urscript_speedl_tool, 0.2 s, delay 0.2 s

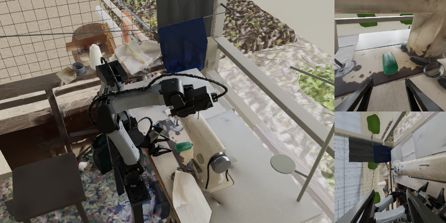R 76 748 936, 15 42 90, 14 89 -44, 65. L 1 1054 962, 94 32 13, 14 1 -99, 65. Camera 1100, 0 66 75, 100 0 0

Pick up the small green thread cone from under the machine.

speedl(in_tool([0.000, 0.000, 0.000, 0.00, 0.00, 0.00]), a=5) # right
rq_move(76) # right
speedl(in_tool([0.000, 0.000, 0.000, 0.00, 0.00, 0.00]), a=5) # left
rq_move(80) # left
